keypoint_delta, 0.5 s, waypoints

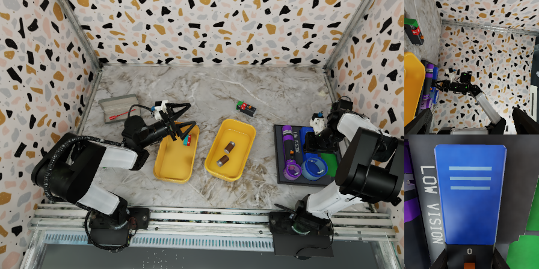R 400 800 391, -5 99 12, 99 6 -8, 44. L -55 634 441, 88 -6 48, -13 -99 10, 89. Camera 842, -2 87 50, 100 2 0

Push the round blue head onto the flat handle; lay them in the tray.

R491507502529504496501496498 L500500500500496501501505500
